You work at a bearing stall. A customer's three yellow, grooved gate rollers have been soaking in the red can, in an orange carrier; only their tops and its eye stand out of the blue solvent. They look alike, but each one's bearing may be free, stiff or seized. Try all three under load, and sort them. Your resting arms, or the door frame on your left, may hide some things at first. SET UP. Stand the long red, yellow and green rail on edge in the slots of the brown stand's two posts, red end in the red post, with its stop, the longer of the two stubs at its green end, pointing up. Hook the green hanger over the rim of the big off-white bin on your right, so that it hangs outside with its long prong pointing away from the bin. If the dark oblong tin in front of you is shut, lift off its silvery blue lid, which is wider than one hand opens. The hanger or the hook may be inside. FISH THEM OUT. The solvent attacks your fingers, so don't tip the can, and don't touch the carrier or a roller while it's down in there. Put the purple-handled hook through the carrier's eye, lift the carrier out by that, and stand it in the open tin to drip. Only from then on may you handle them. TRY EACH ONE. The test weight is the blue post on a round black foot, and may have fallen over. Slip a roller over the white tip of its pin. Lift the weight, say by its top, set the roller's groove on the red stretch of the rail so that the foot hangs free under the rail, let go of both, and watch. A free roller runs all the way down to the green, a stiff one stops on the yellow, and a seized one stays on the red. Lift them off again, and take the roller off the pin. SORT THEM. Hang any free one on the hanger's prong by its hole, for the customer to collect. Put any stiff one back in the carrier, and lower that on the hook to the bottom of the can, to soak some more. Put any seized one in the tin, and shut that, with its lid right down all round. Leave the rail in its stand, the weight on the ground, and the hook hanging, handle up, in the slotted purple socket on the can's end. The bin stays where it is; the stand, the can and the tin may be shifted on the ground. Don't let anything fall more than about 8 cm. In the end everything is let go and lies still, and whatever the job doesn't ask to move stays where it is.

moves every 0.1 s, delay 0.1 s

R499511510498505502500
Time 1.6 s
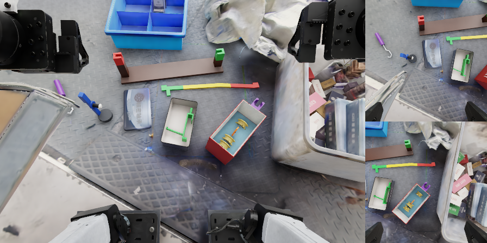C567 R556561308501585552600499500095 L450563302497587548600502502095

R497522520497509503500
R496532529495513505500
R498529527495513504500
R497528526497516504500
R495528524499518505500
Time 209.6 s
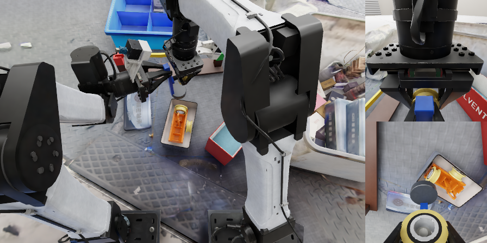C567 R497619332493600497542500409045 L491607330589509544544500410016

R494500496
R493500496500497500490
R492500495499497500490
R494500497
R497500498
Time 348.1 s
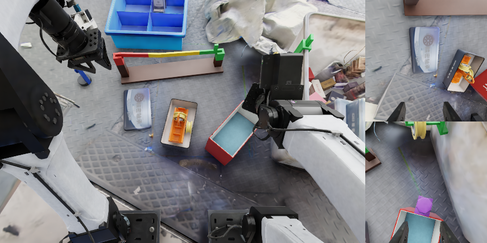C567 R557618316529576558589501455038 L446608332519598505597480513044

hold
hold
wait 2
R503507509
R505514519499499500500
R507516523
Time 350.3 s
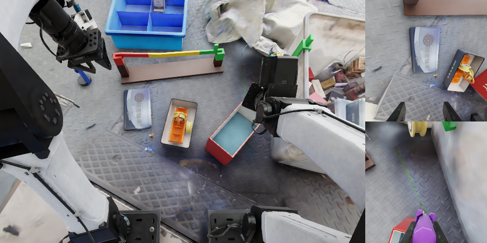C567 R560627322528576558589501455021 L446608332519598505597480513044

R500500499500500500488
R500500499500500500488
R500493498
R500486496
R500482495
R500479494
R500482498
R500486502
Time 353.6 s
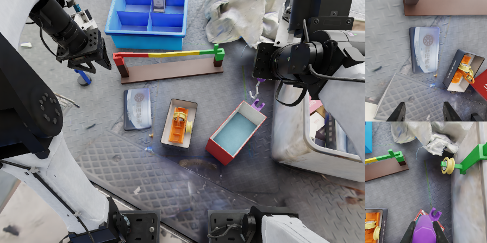C567 R547593326507578562600499490021 L446608332519598505597480513044

R461502489499479500490
R463503489499481500490
R460503488499480500490
R459503487499479500490
R463503488499481500490
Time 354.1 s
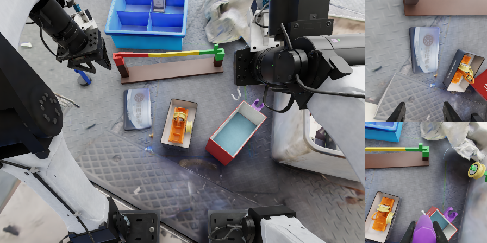C567 R535593323494578562599498512021 L446608332519598505597480513044

R460502489500480500490
R458500490500480500490
R461499491500481500490
R460501491499481500490
R458503493498480500490
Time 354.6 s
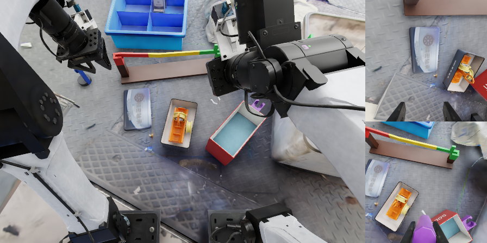C567 R519594319479580557593497538021 L446608332519598505597480513044

R460503496498482500490
R457503495499480501490
R456502493500479501490
R462499493501481501490
R472509497501482502490
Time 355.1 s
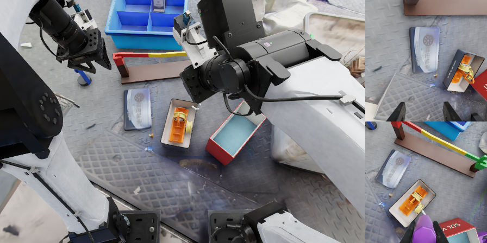C567 R505596316469582548582498558021 L446608332519598505597480513044

R484517501501485502490
R488524502501485502490
R491526502500487501490
R493523501501490502490
R494517502502492503490
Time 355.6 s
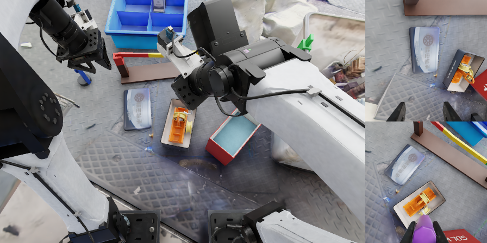C567 R500602315461583541571498571021 L446608332519598505597480513044

R495514501503494503490
R496512501503496503490
R496511501502496503490
R497511501502497503490
R497510501502497503490
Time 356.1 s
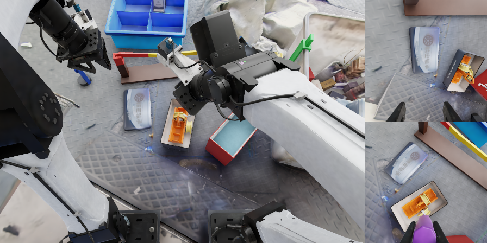C567 R500607315459582540567497574021 L446608332519598505597480513044

R497510500502497502490
R497507500501498502490
R497505500501498502490
R497504500
R497505499
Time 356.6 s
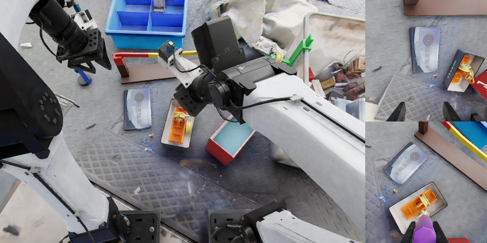C567 R500609315458581541566496575021 L446608332519598505597480513044

R498505499
R498505499
R498504499
R498502500
hold
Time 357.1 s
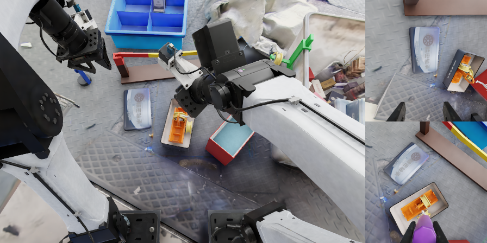C567 R500610315457580541566497575021 L446608332519598505597480513044

hold
hold
hold
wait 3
R500507500
R499514501499502499490
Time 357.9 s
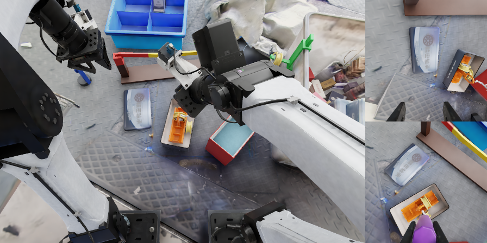C567 R499610315456580541565497576021 L446608332519598505597480513044

R499518502
R498516505
R499509504
R499503501
R500500500
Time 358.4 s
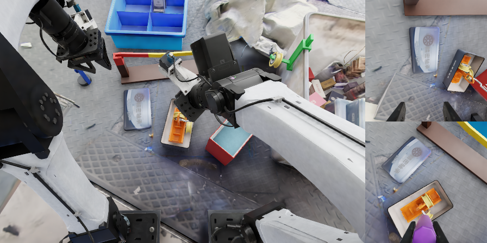C567 R499617315457581539565499576021 L446608332519598505597480513044

R500498501
R500495502
R500494503
R500494502
R500495502
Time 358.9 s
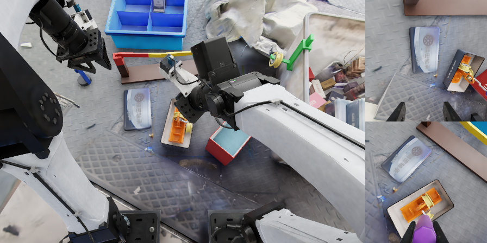C567 R500618315457581539566499575021 L446608332519598505597480513044

R496493501502500502490
R492491501502498505490
R490490501502498506490
R489491500501497506490
R489491500501497506490
